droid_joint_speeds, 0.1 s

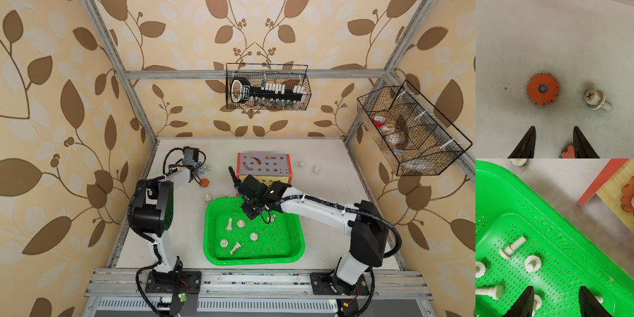R joints 55 100 79 -46 6 11, 247 23 120, 30 27 -92, 69 -73 1, 46. L joints -6 108 68 -12 -12 -20, 475 295 66, 61 16 -77, 29 -96 4, 39. Camera -112 57 875, 63 2 -77, 1 -100 -1

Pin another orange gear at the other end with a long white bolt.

[0.26, 0.13, 0.03, -0.01, 0.27, 0.85, 0.52, 0.18, 0.28, 0.18, 0.20, -0.02, 0.14, 0.58]
